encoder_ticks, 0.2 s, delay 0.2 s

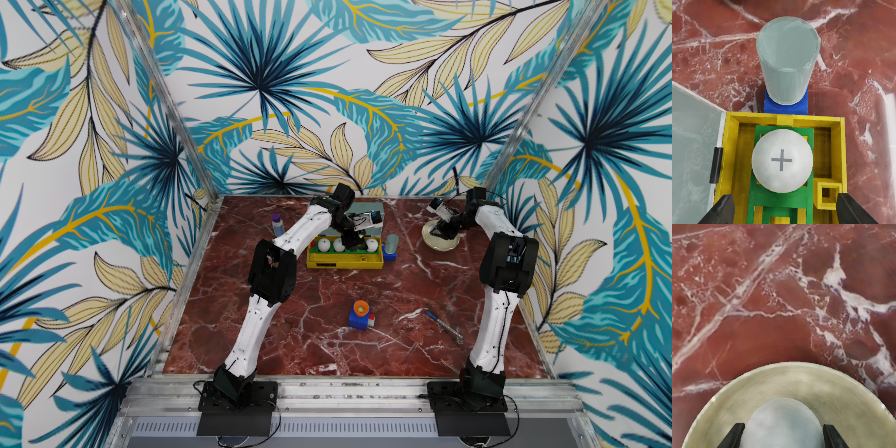R joints -12 136 114 -48 -30 -57, 538 -331 49, 36 44 -82, 77 -64 0, 44. L joints -29 138 127 -54 32 50, 445 -50 107, 4 -64 -77, -100 -6 0, 58. Camera -106 55 889, 62 -1 -78, 0 -100 1
1913,3595,3341,1501,1703,1397,44,1717,3620,3494,1431,2417,2621,58

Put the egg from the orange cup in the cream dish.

1911,3606,3334,1521,1696,1402,40,1717,3620,3494,1431,2417,2621,58
